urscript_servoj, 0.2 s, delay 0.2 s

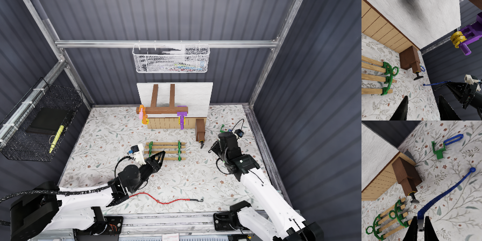R joints 19 55 44 -32 14 55, 291 -246 192, 75 1 -66, -44 -74 -50, 8. L joints -57 72 20 45 -21 -59, 249 29 193, 80 -59 -11, -25 -49 84, 36. Camera -131 -53 891, 64 -2 -77, -2 -100 0
servoj([0.3317, 0.9536, 0.7636, -0.5588, 0.2363, 0.9566]) # right
rq_move(233) # right
servoj([-0.9961, 1.2618, 0.3509, 0.7932, -0.3668, -1.0349]) # left
rq_move(154) # left

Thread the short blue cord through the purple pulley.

servoj([0.5295, 0.6815, 0.5810, -0.1378, 0.2984, 1.3447]) # right
rq_move(255) # right
servoj([-1.2744, 1.5362, 0.7142, 0.8153, -1.1057, -1.4471]) # left
rq_move(155) # left
